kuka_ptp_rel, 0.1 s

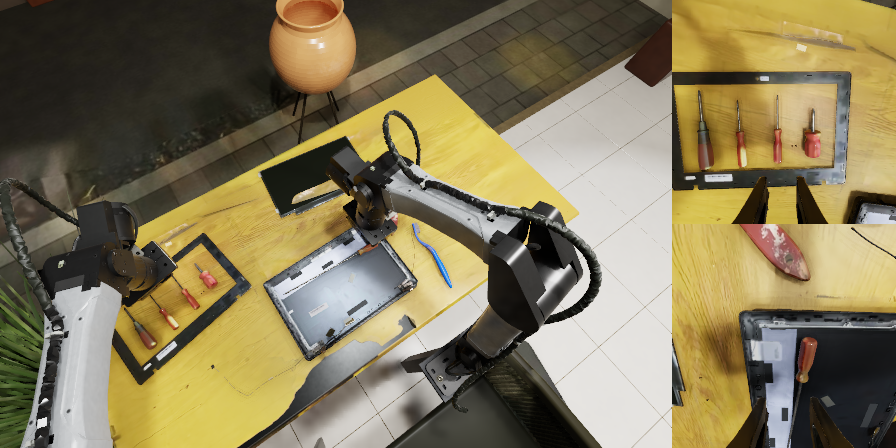R joints 9 101 76 -62 1 97, 327 -237 96, 5 -2 -100, -100 -4 -5, 32. L joints -16 121 111 -64 -6 -27, 459 169 145, 30 2 -96, 20 -98 5, 22. Camera 117 -23 792, 34 -22 -91, -54 -84 0

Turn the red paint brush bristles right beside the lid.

R: PTP_REL {A1 -3.59, A2 1.56, A3 3.25, A4 -0.19, A5 0.04, A6 -10.48}
R: GRIP(38.8)
L: GRIP(22.6)
